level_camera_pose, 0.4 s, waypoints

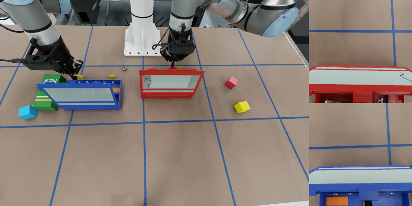R -316 470 327, 0 99 -10, -100 -1 -3, 0. L 105 468 411, 1 99 -11, -100 0 -3, 0. Camera 704, 4 91 42, 100 -5 0
R421617332500599490400499497000 L526617353501599489400500497000

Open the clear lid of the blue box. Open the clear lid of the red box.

R421616323500600499400500497000 L527615344501600499400500497000
